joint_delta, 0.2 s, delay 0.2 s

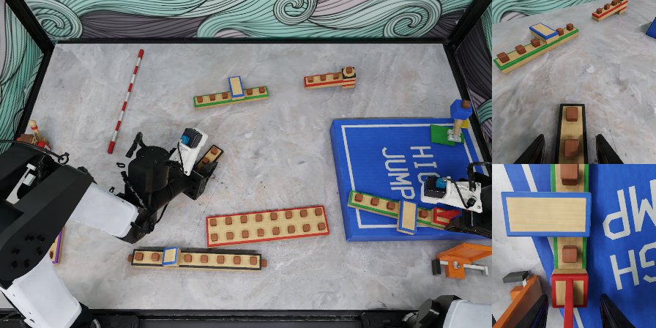R joints -31 86 54 -62 -13 -107, 208 -388 81, 7 23 -97, 97 -26 0, 51. L joints -25 109 27 52 7 5, 356 103 30, 72 -50 -48, -57 -82 0, 51. Camera -3 7 717, 45 0 -89, 0 -100 0

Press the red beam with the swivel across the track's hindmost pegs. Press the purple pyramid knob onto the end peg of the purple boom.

R479486659320502480501 L523277453274537564501
